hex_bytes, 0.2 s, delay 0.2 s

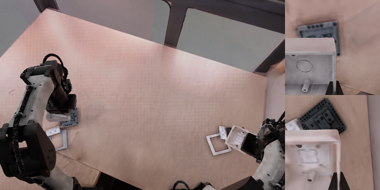R 432 735 149, 16 98 15, 85 -5 -53, 3. L -289 731 291, 0 99 -11, 100 0 8, 3. Camera 839, 2 89 46, 100 -2 0

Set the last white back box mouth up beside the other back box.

800800800800800800FFF7FE7FA7F7800800800FFF
